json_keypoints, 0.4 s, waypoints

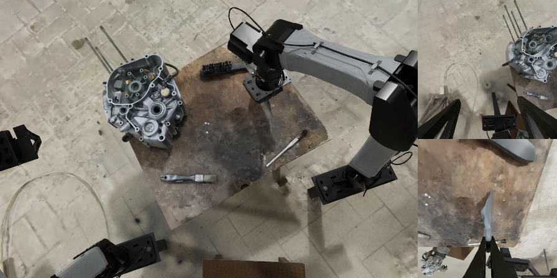R 279 -178 106, 1 0 -100, 21 -98 0, 8. L 277 382 299, 43 -1 -90, -2 -100 0, 92. Camera -3 -3 843, 28 1 -96, -31 -94 -10
{"right": {"points": [278.2, -178.1, 225.9, 276.1, -164.5, 105.8, 282.0, -192.2, 105.9]}, "left": {"points": [224.8, 383.3, 407.1, 275.4, 326.1, 298.8, 277.7, 438.3, 298.8]}}

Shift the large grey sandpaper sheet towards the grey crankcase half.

{"right": {"points": [274.7, -143.0, 221.7, 274.7, -135.0, 101.6, 270.0, -154.5, 102.0]}, "left": {"points": [224.8, 383.3, 407.2, 275.5, 326.1, 299.0, 277.8, 438.3, 299.0]}}
